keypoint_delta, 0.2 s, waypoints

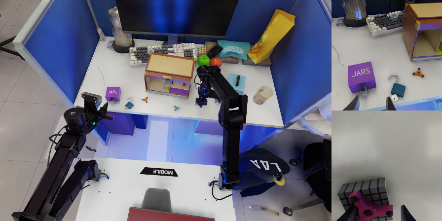R 217 877 542, 0 100 0, -26 0 -97, 43. L -271 708 423, 25 34 91, 96 -1 -27, 28. Camera 908, 2 88 48, 100 -2 0

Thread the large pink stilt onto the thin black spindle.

R500502501501500505498500496 L500501500505500498496500500
